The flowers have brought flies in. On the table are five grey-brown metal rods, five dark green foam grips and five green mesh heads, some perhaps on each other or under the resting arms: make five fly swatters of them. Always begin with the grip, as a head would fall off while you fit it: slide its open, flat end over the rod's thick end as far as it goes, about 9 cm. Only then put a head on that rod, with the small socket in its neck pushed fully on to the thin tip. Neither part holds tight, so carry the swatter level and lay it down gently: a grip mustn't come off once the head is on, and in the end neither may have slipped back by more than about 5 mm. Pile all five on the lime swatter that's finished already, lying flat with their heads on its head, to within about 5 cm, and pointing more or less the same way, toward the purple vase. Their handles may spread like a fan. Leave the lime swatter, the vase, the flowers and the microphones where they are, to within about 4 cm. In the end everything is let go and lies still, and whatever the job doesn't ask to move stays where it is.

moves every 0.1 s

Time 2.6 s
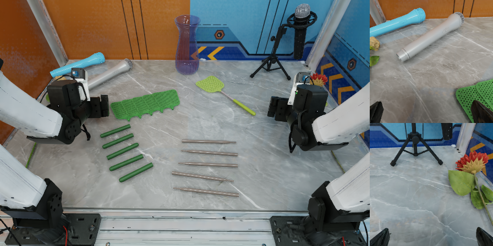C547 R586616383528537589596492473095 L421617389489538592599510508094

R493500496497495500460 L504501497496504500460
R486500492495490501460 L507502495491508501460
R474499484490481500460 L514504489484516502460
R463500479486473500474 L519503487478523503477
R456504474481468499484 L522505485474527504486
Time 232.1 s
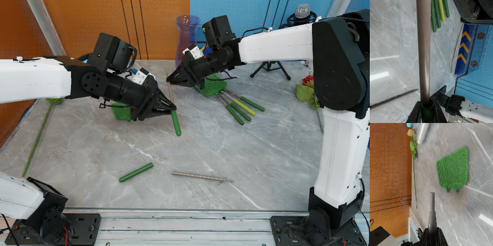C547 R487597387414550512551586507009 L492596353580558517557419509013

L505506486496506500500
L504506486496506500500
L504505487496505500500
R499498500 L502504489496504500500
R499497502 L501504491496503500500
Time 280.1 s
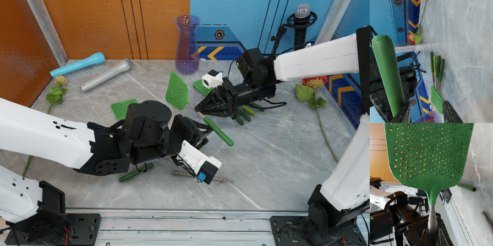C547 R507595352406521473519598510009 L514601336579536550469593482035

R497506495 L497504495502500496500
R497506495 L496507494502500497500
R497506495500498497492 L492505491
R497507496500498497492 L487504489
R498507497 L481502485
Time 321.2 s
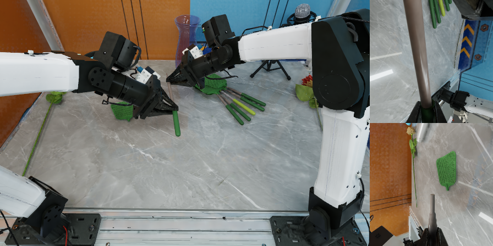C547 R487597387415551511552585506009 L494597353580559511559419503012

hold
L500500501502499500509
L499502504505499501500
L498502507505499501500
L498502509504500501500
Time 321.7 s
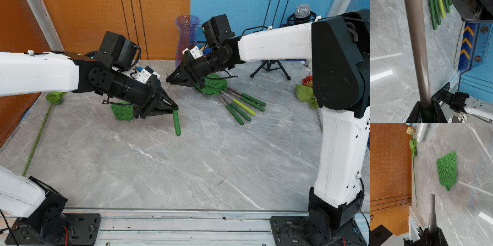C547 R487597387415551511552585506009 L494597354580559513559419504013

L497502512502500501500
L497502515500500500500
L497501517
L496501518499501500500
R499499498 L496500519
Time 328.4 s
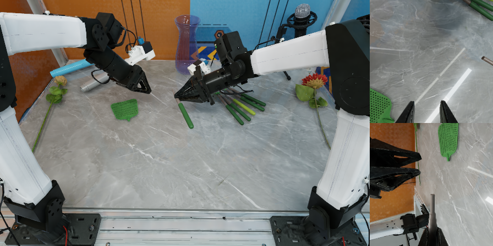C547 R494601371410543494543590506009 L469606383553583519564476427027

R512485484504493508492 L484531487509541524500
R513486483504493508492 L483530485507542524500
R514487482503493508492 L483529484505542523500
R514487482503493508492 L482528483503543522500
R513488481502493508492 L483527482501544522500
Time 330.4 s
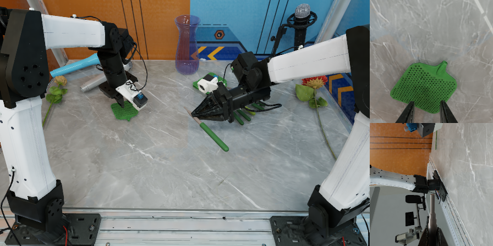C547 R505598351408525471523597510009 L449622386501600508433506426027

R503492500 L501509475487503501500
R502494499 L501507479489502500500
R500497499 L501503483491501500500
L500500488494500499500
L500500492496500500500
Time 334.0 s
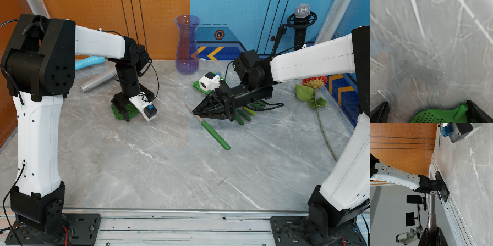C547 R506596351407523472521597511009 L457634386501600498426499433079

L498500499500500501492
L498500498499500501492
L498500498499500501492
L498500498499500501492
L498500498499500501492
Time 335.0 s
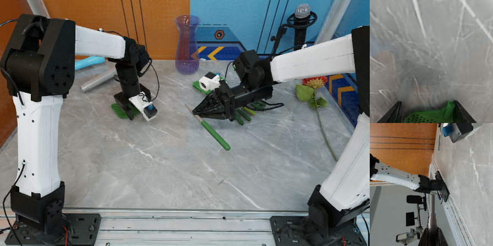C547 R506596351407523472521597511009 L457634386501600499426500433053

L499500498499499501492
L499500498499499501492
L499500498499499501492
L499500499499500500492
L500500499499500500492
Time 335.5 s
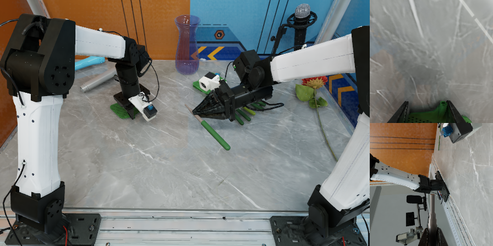C547 R506596351407523472521597511009 L456634386500600498426499433037

L500500499499500500492
L500500499500500500492
L500500500500500500492
L500500500500500500492
L501500501500500500492
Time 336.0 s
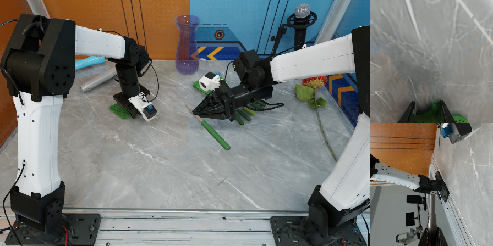C547 R506596351407523472521597511009 L456634386500600497426498433024

L500500501500500500492
L501500501501500500492
L500500502501500500492
L501500502501500499493
L500500502501500499494
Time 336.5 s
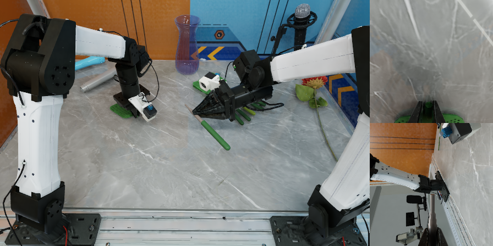C547 R506596351407523472521597511009 L456634385499600497426498433009

L501500502501500499495
L501500501501500499495
L501500501501500499495
L501500501501500500495
L501500501501500500506
hold
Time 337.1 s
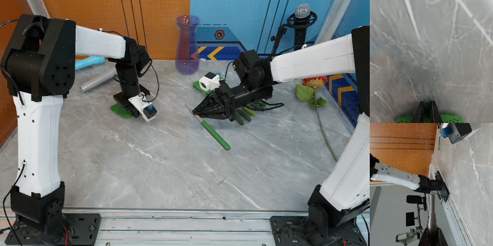C547 R506596351407523472521597511009 L456634385499600497426498433007

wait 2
L501487502
L502474503501499499500
L517463507507499488500
L532453512513498478500
L546453515519499468500
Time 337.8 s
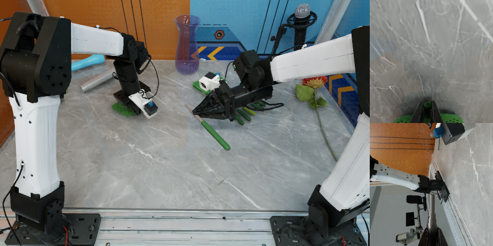C547 R506596351407523472521597511009 L458631385504600498426502433007

L555456517523500461500
L558458515524503458500
L560457514525506456500
L559447511527509455500
L558437507529512455500
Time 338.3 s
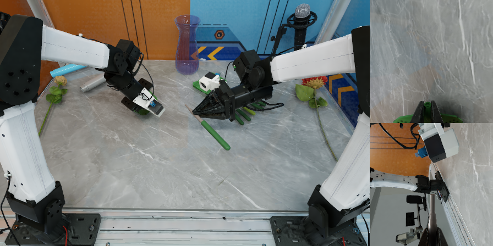C547 R506596351407523472521597511009 L474624383549585519438549439007

L554428498530515455500
L550424489530518455500
L542422480530520458500
L537422473529522461500
L535430473526520469500
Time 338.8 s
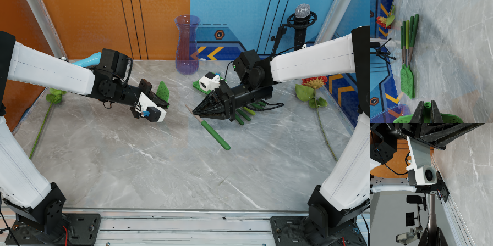C547 R506596351407523472521597511009 L487611373583551523459584463007

L535440474523517475500
L530452479517512482500
L523461483513507487500
L518465488510504491500
L515468490509502493500
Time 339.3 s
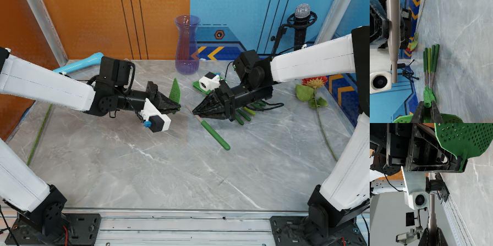C547 R506596351407523472521597511009 L496604364592536517468592477007

L511471496508501494500
L506475502507499495500
L503477506507498495500
L502477506507499496500
L502477506507499496500
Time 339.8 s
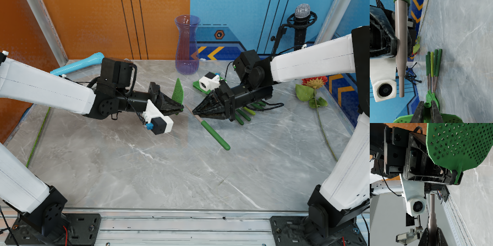C547 R506596351407523472521597511009 L497603362592535517469593478007

L502477506507499496500
L503479505506500496500
L502484505505500497500
L502489504503500498500
L502493503
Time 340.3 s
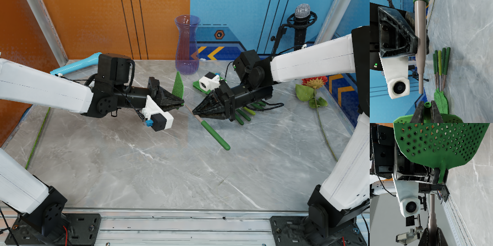C547 R506596351407523472521597511009 L498599363593531519472594482007

L502495502
L501498501
hold
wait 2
L501500499
L503500498500499500500
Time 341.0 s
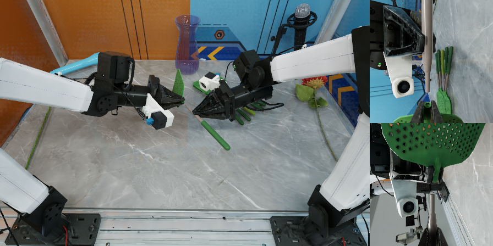C547 R506596351407523472521597511009 L498597363593530519473595483007

L504500497
L504500496
L502501495
L501502495
L501504494
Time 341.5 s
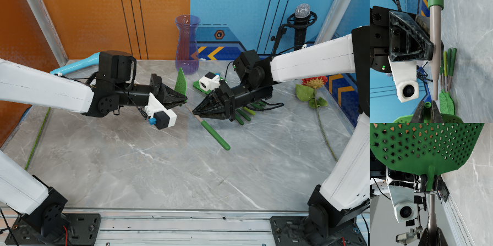C547 R506596351407523472521597511009 L500595362594529520474595484007

L501506494
L501508493
L500509493
L499509494
L499509494
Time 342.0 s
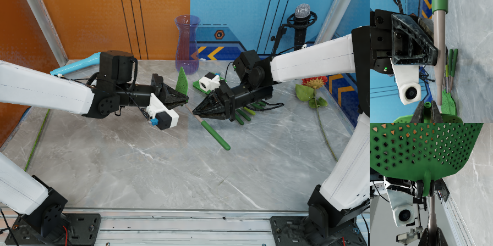C547 R506597350407523472521597511009 L501595362594529521474595485007

L498509494
L498510494
L498510494
L499509494
L500506495
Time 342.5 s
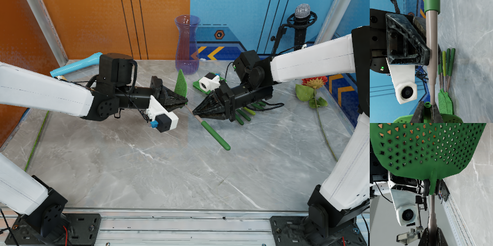C547 R506597350407523471521597510009 L500596361593529522474595484007

L501503496
L501502497
L501501497
L501501497
L501501497
L501501497
L501501497
L501501497
L501501497
L501501497
L501501498
L501501498
L500501499
L498501501
L498503501
L497504500
L497505500
L496506499
L497506499
L498506498
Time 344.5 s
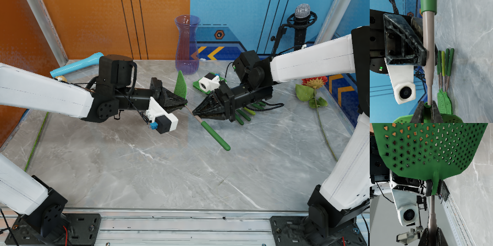C547 R506597350407524471521597510009 L500597361593529522474595484007

L499505498
L499504498
L500503498
L500503498
L500503498
L500503498
L500503498
L500503498
L500502498
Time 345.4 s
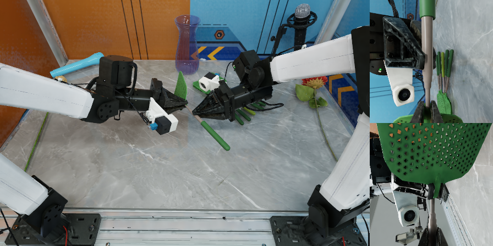C547 R506597350407524472521597511009 L500597360593530521474595484007

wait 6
L498501499
L497500498
L497500498
L496499498
L496499497
L495499497
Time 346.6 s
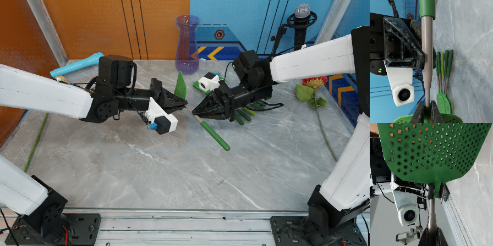C547 R506596350407523471521597511009 L500597360593530521473595483007

L495500497
R501500502 L496501498
L497501500503492502500
R501500501 L498501500505484503500
R501500502 L498502501507476504500
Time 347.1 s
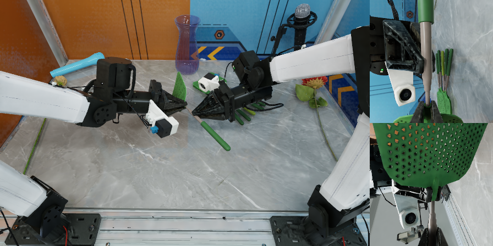C547 R506596350407522470520597510009 L500597358591530527473595484007

R501501503 L499502503507472505500
R501501504 L498502505505479503500
R501500504 L497502507502486502500
R500500504 L496501508501491501500
R500499503 L495501508501493500500
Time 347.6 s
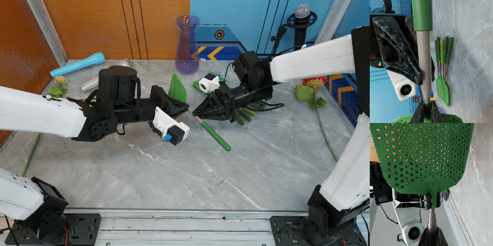C547 R506597350407523471521597510009 L501597357585532542472595484007

R500499503 L494501508501494500500
R500499502 L495501508501494500500
L495501507501495500500
L495502506500495501500
L496502505500496501500
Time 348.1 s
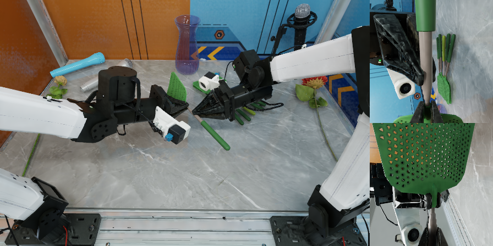C547 R506596350407523471521597512009 L501597358584531545473595484007

L496503504500497501500
L496503504
L497503503
L497503502
L498503502
L498503501
L498503501
L498503501
L498503501
L498502501
L498502501
L498501502
L498501502
L498501502
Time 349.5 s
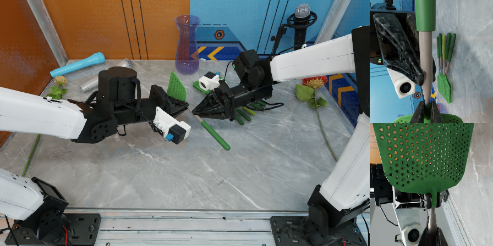C547 R506596351407524472521597512009 L501597358583531546474595484007

L498501502
L498501502
L501500501501497501500
L503499501501494502500
L505499498501494502500
L505498496501496501500
L504498496
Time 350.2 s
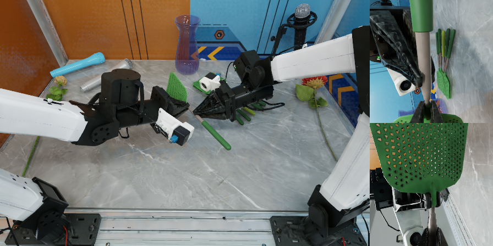C547 R506597350407524472522597510009 L501597358580532550472595485007

L504499496
L504499496
L504499496
L504499496
L504499496
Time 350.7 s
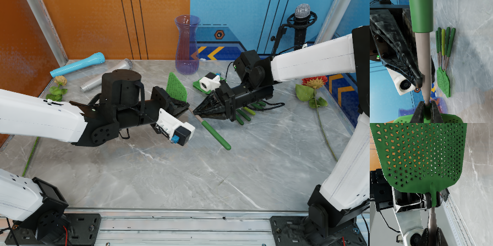C547 R506597351407524472522597510009 L501597358579532552472595484007

L503499496
L503499496
L503499496
L503499497
L503499497
L503499497
L503499497
L503499497
L503499497
L502499497
L502499497
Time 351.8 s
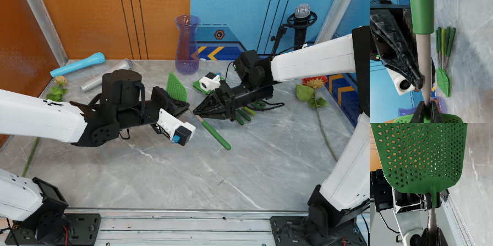C547 R506597351407524472522597511009 L501597358579532552472595484007

L502499497
L502500498
L502500498
L502500498500501500517
L502500498500501499517
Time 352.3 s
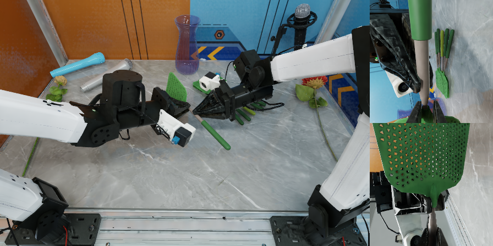C547 R506596351407524472521597512009 L501598356579533551471594483018

L501499500500500499511
R501501498 L499494505
L499494505
L499494505
L494493501
L489491498
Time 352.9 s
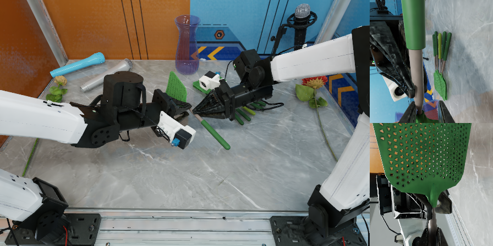C547 R506596351407523472520597512009 L501598355580534550471594482023

L481488492
L475486488
L467485490501492502508
L463484492500487504508
R505505506503501494492 L462492500496477509505
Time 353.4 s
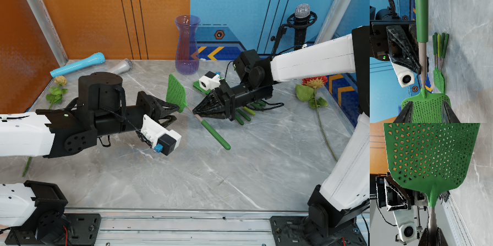C547 R506596351407523471520597512009 L492594348579534550471594481031

R509507513507501490492 L462502506491468514500
R517513527514502480492 L462509512486461517500
R525522535518504470492 L460503517486457516500
R531530537518505463492 L456498520488454514500
R534535536518506459492 L453500518487453513500
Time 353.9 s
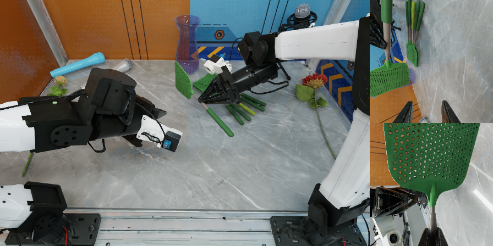C547 R511595362414547483541586531009 L484598347549560563465580452031

R537537538517507457492 L452501516486453512500
R539538540517508456492 L452498514486454510500
R541536543517510456492 L454495511486455508500
R542534545517511456492 L455495508486456506500
R542532545517511455492 L456495507486457504500
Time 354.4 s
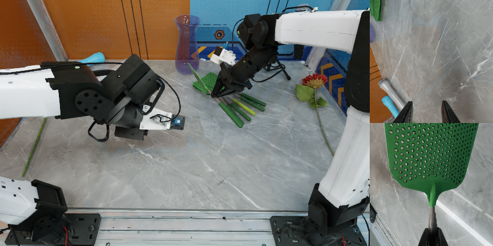C547 R522603377444582505576550541009 L472601348510580559486560421031

R542530547517512455492 L456496506486457503500
R538534546516512458492 L457496505486458501500
R536538547516513461492 L461496503486460499500
R528542541513511472492 L463496502485461496500
R518540536510509481492 L466496501485462495500
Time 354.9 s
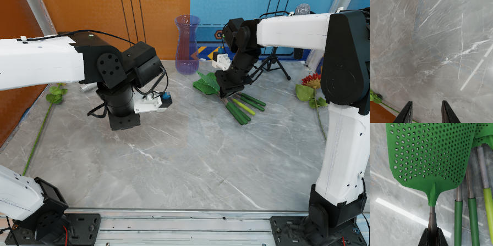C547 R531614389480596520591511540009 L460603350487591539525541412031

R510534528508507489492 L468497500485463493500
R506531521506506492492 L470498499486464492500
R504527517504505494492 L471498499487464490500
R503524516503504495492 L473497500488465489500
R501520516503504495492 L476497501490467488500
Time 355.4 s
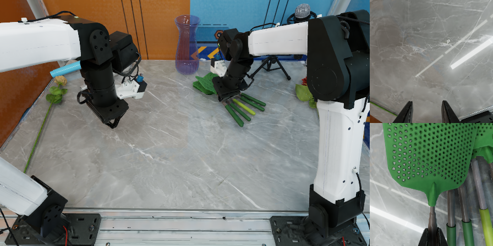C547 R532624396486596524592504538009 L448606349488599508572514432031

R500515518503504495492 L478497502491470488500
R499510521503504495492 L483496502494476490500
R498506523504504496492 L487495503496481492500
R500505516503504496492 L492494503499489496500
R503506508502504495492 L494494504500495499500
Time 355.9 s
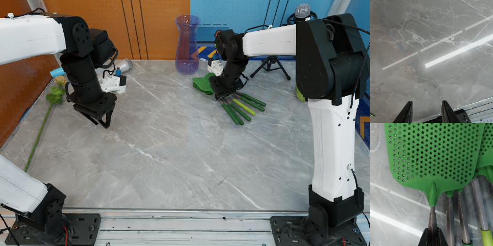C547 R530626401486595526593504538009 L444606349501600497589498454031

R505507505501504495492 L494494504
R505506505501504495492 L493494504502499503500
R504506504501504495492 L492494505502499504500
R504506504501504495492 L492494505502499504500
R504506503501503496492 L492494506502499504500
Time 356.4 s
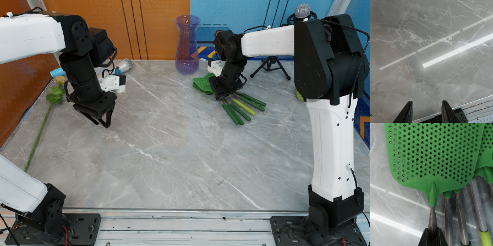C547 R530627402488596526593501536009 L444606349503600497589496455031

R503504502501502497492 L493496505502499503500
R503501502 L495498502501500503500
R501500502 L497500501
hold
hold
